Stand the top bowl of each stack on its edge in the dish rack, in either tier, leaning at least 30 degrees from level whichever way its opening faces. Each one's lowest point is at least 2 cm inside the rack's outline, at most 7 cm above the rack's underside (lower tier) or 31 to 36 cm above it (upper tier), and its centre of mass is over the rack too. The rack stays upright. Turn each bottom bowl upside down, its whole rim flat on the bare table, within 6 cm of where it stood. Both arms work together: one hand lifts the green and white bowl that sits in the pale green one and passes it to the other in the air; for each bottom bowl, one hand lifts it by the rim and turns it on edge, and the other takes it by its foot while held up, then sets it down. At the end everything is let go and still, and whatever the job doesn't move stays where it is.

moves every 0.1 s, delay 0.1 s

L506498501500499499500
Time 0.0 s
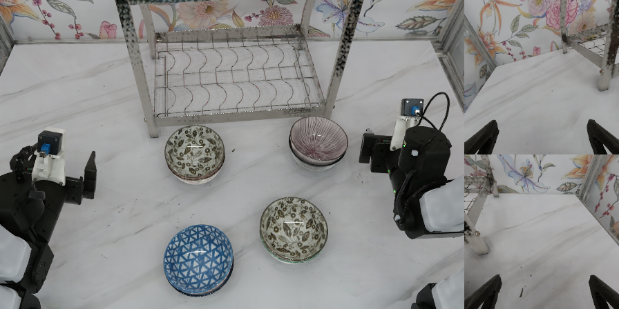C554 R580660377516536592599490487093 L423654363502518598597524494093

L512495503499498499500
L523488505498494497488
L529480508499490496488
L521482508498489496493
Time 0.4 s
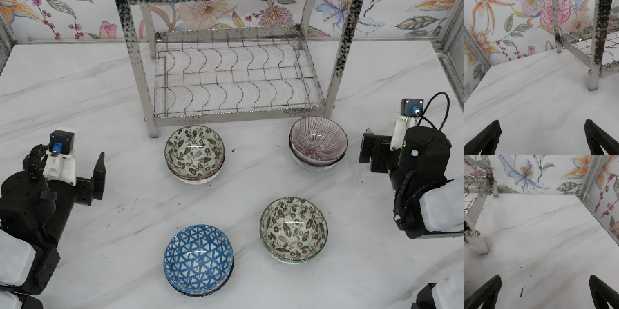C554 R580660377516536592599490487093 L430652363504519598597523492085

L515490505494485497489
L515495503491483497489
L523489502493484497495
L526486501494484497489
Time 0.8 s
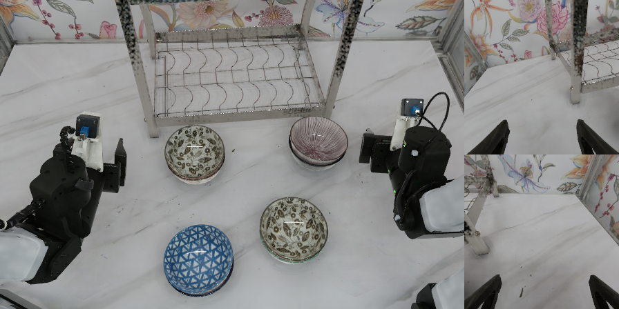C554 R580660377516536592599490487093 L442647365499521598598520497071

L524488499493482497490
L524489497493482498494
L525494497493482499489
L526500495493482500489
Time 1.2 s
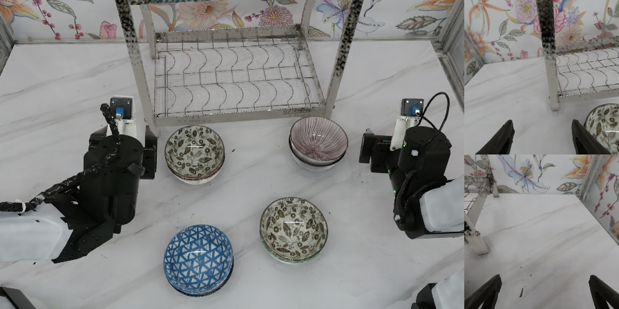C554 R580660377516536592599490487093 L456641365491526596599514505059

L525502494493483501495
L525502493494483501490
L525502493495484501490
L521503493496485502494
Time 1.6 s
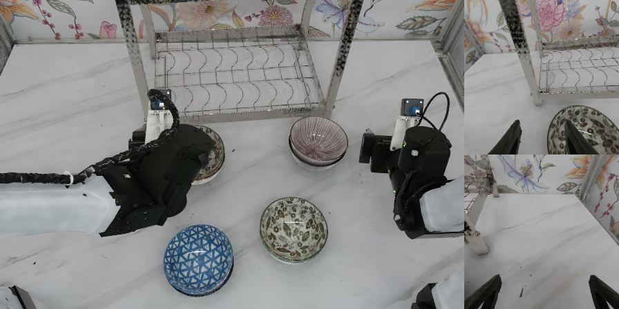C554 R580660377516536592599490487093 L470640365482533593598512515044

L521507492497486503500
L522507491497486504500
L517505492498487504500
L517507491499487505500
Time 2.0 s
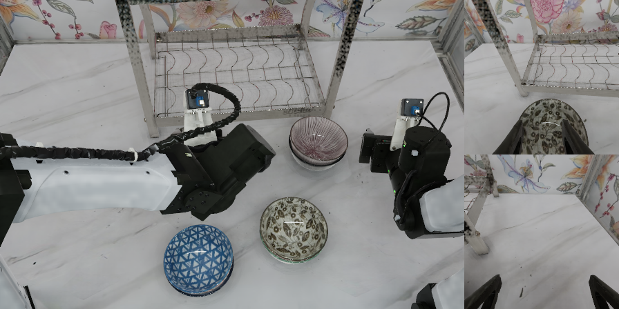C554 R580660377516536592599490487093 L483643365475538589597510523041

L513508491499488506500
L514508491499489507500
L509507490500490508500
L503504490501491508500
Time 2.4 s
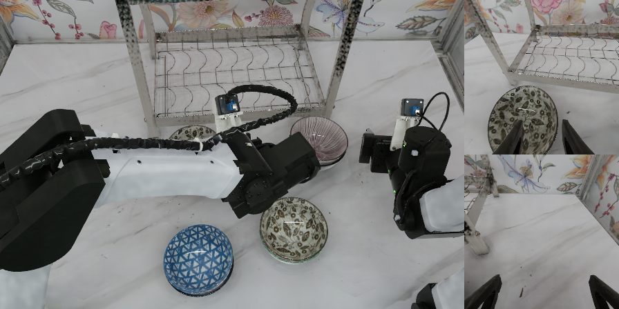C554 R580660377516536592599490487093 L493647364468542585594509532041

L499502491501492509500
L497500492502494509500
L497498494502496509500
L496497495502497509500
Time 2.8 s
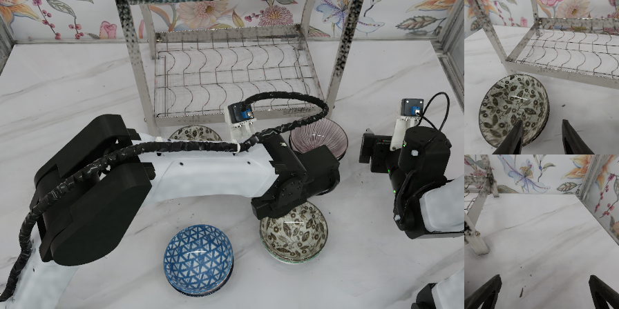C554 R580660377516536592599490487093 L497651362462543582592509539041

L497496495502497510500
L498497496502497510500
L499499495501498510500
L497498495501499510500
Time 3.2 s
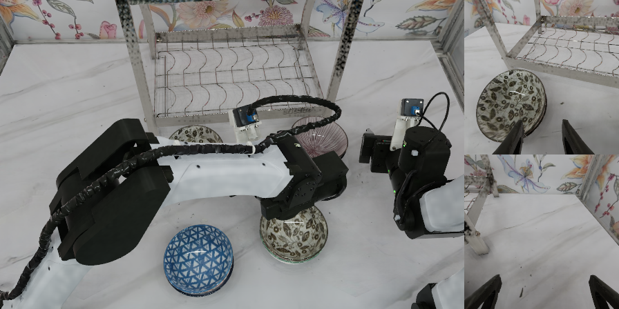C554 R580660377516536592599490487093 L498652361459542581590509542041

L495495496501499510500
L494493497501500509500
L493493497501500509500
L493494497501501509500
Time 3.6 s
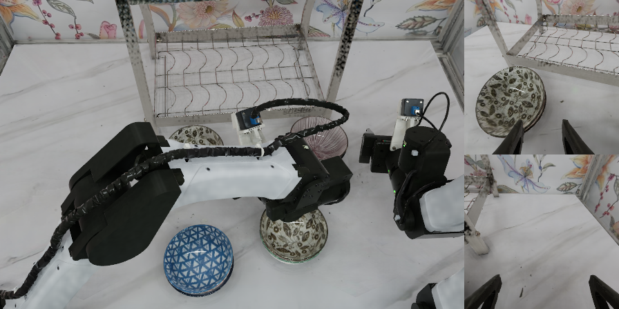C554 R580660377516536592599490487093 L499653361457542580590509544041

L494494498501501509500
L495494498501501509500
L496495499501501507500
L496497499500501505500
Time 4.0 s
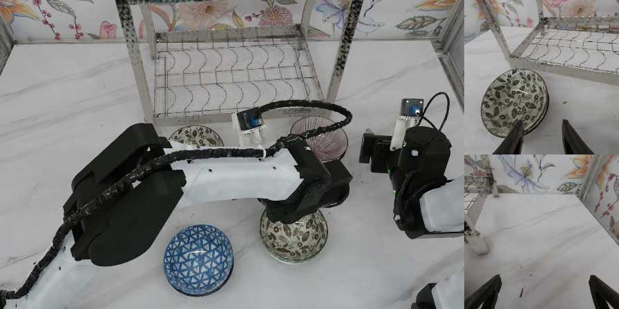C554 R580660377516536592599490487093 L498652360455540580589513543041

L497498500
L498499500
hold
hold
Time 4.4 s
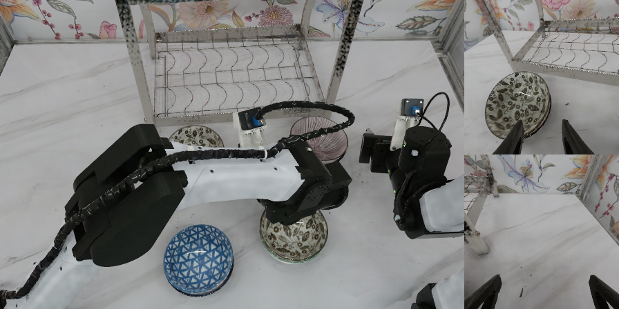C554 R580660377516536592599490487093 L498651360455538581589515543041

hold
L499502503
L499504506499500499500
L499507513498500498500
L501510517497501497500
L500511522496501496500
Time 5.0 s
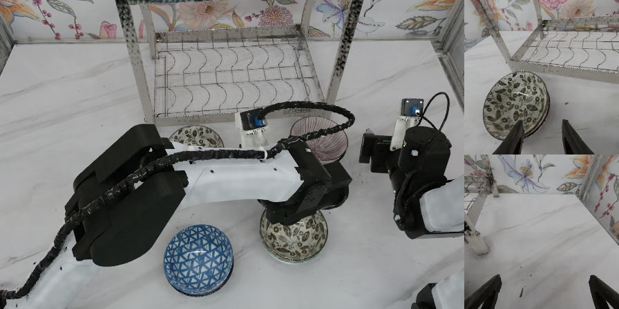C554 R580660377516536592599490487093 L498652361456538581590517541041

L499512524495500495500
L499511521496500494500
L499511517496500494500
L497512512496500495500
